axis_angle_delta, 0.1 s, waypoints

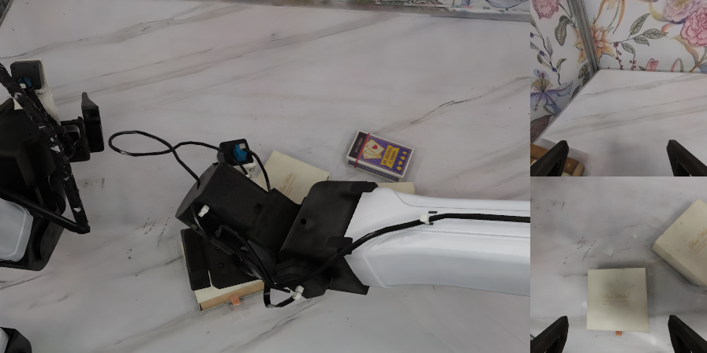R 187 67 105, 44 34 -83, 40 -90 -16, 94. L 369 343 121, 94 29 -19, 28 -96 -9, 94. Camera -111 9 707, 55 4 -83, 8 -100 1

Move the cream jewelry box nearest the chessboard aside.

right position: -0.3 0.8 -0.5; rotation: -0.35 0.90 0.27 0.5
